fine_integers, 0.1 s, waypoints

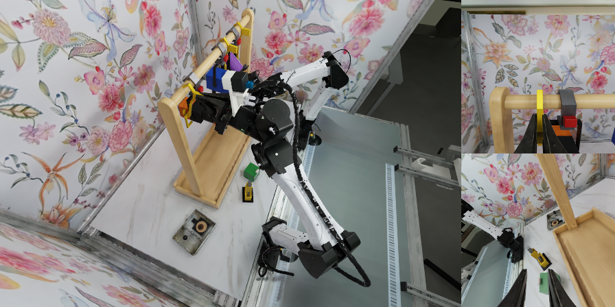R 254 -28 259, 0 96 -27, 85 -14 -51, 26. L 308 177 555, 96 -2 28, -2 -100 0, 8. Camera 92 508 883, 22 -52 -83, -92 -38 -1
25370,-2772,25888,-16623,-9306,-7020,2617,30781,17658,55505,18808,-280,24963,762

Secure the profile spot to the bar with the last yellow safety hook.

25333,-2797,25945,-16693,-9312,-7063,2624,31296,17677,55609,20192,-245,23878,0
